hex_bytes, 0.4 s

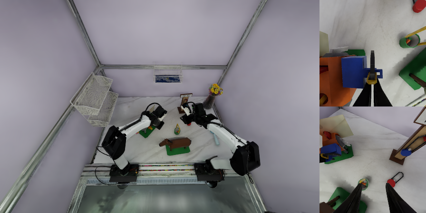R 202 702 471, -40 73 56, 82 1 57, 49. L 0 759 435, 19 92 35, 79 8 -61, 5. Camera 892, 1 77 63, 100 -1 0

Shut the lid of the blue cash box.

8008008008008008007B88267DB7C781A4D87E6FFF
